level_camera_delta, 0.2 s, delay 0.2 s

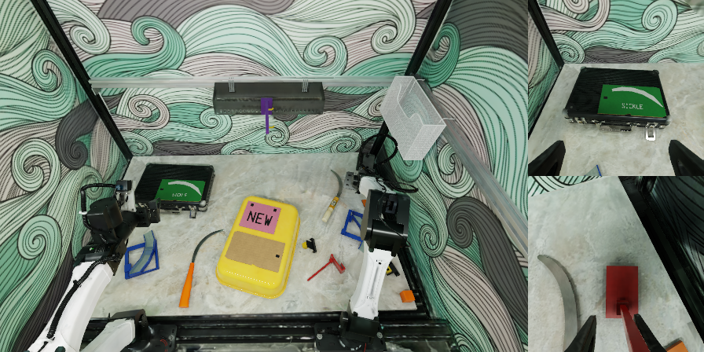R 385 855 679, 21 77 61, 95 -1 -32, 31. L -383 680 461, -1 42 91, 100 1 1, 91. Camera 908, 0 77 64, 100 0 0

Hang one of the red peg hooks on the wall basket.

R507507507502502499499 L500500500
